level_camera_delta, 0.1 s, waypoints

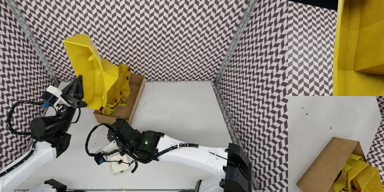R -138 647 315, -61 64 47, -43 -76 49, 28. L -225 399 414, 39 -65 65, 89 9 -45, 3. Camera 870, 0 77 64, 100 0 0

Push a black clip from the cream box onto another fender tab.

R511549485478505477501 L500499500500500500497
